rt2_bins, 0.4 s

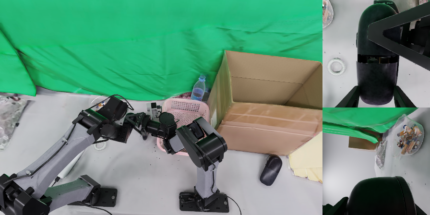R 299 97 135, 29 96 -6, 11 -9 -99, 77. L 219 120 168, 31 -12 -94, -20 -98 6, 50. Camera -109 -40 877, 55 0 -84, 4 -100 2

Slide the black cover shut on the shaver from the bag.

0 128 128 128 128 128 128 155 128 128 128 128 128 129 128
